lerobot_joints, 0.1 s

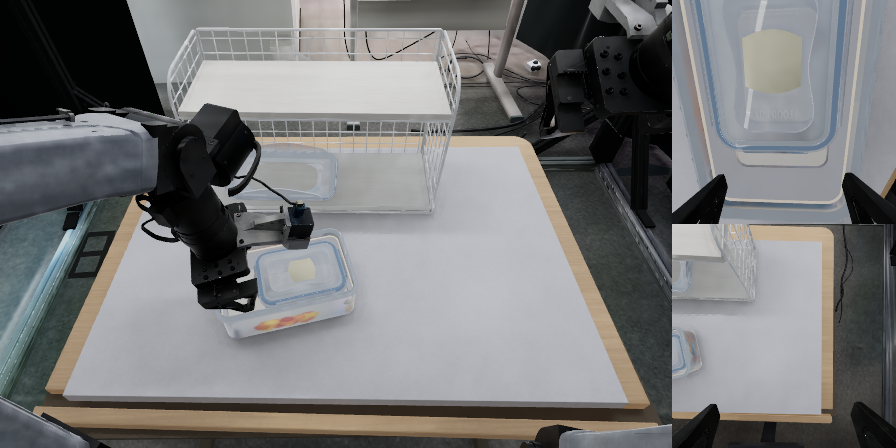R joints -12 77 97 -84 -5 -12, 277 -272 305, 46 1 -89, 3 -100 1, 95. L joints -22 88 58 -52 6 54, 259 108 76, 9 -15 -98, -97 -24 -6, 85. Camera -68 -27 556, 66 2 -75, 1 -100 -1
{"right_j1.pos": -11.6, "right_j2.pos": 76.8, "right_j3.pos": 97.4, "right_j4.pos": -83.6, "right_j5.pos": -5.4, "right_j6.pos": -12.2, "right_grip.pos": 100, "left_j1.pos": -21.7, "left_j2.pos": 87.8, "left_j3.pos": 57.5, "left_j4.pos": -51.5, "left_j5.pos": 6.1, "left_j6.pos": 54.2, "left_grip.pos": 90}

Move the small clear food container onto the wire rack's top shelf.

{"right_j1.pos": -11.6, "right_j2.pos": 76.8, "right_j3.pos": 97.4, "right_j4.pos": -83.6, "right_j5.pos": -5.4, "right_j6.pos": -12.2, "right_grip.pos": 100, "left_j1.pos": -21.5, "left_j2.pos": 90.7, "left_j3.pos": 59.6, "left_j4.pos": -51.5, "left_j5.pos": 6.4, "left_j6.pos": 53.3, "left_grip.pos": 90}
